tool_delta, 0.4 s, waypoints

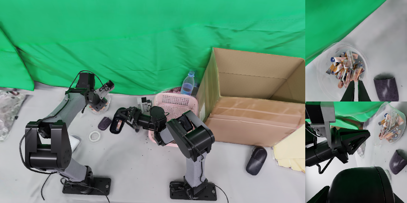R -123 740 406, -95 5 29, 9 99 11, 77. L -242 766 502, 12 87 48, 72 26 -64, 7. Camera 877, 2 84 55, 100 -2 0

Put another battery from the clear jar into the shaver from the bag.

R500500500500500500459 L503484534505506505499
